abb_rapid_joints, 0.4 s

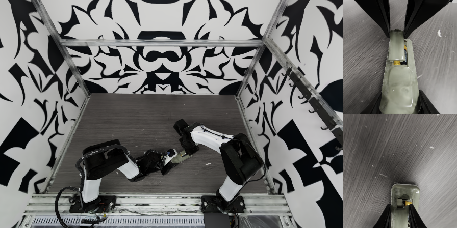R joints 34 96 60 -49 10 93, 268 -159 50, 16 -9 -98, -86 -51 -9, 23. L joints -59 115 33 55 1 1, 216 -75 12, 42 -77 -48, -88 -48 0, 50. Camera -135 -49 871, 62 -1 -78, 0 -100 1
T_ROB_R: MoveAbsJ [33.9,96.1,59.8,-48.8,9.5,93.0], vmax, fine, tool0;
T_ROB_R: g_MoveTo 23.2;
T_ROB_L: MoveAbsJ [-59.0,114.9,33.1,54.6,1.0,0.9], vmax, fine, tool0;
T_ROB_L: g_MoveTo 49.6;

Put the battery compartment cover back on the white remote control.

T_ROB_R: MoveAbsJ [34.0,96.7,57.9,-46.8,9.8,93.1], vmax, fine, tool0;
T_ROB_R: g_MoveTo 19.7;
T_ROB_L: MoveAbsJ [-59.0,114.2,33.5,52.6,0.3,0.8], vmax, fine, tool0;
T_ROB_L: g_MoveTo 38.3;
